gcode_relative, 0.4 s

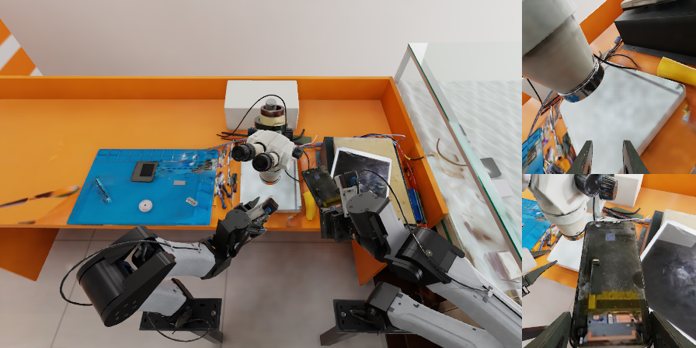R 203 -136 232, 75 25 -61, 32 -95 0, 71. L 285 49 102, 85 -43 -31, -53 -68 -51, 28. Camera -121 39 841, 57 1 -82, 1 -100 -1

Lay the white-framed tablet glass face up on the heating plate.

T1 G91 G1 X-19.0 Y39.2 Z-18.4 A-0.1 B0.6 C4.0 S59.7
T2 G91 G1 X5.7 Y25.7 Z-8.0 A-4.4 B7.2 C7.6 S26.5
